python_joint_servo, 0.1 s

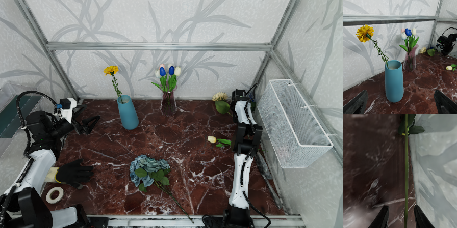R joints -11 153 140 -63 34 -7, 528 -509 30, 7 -58 -81, -17 -81 57, 32. L joints 19 73 49 13 58 8, 378 282 299, 76 -64 -10, -65 -76 2, 95. Camera -115 -63 885, 64 0 -77, 0 -100 0
right.servo_j([-0.197, 2.675, 2.435, -1.095, 0.599, -0.118])
right.gripper.move(0.032)
left.servo_j([0.338, 1.272, 0.857, 0.235, 1.019, 0.135])
left.gripper.move(0.095)

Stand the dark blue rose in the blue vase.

right.servo_j([-0.210, 2.663, 2.409, -1.054, 0.585, -0.145])
right.gripper.move(0.033)
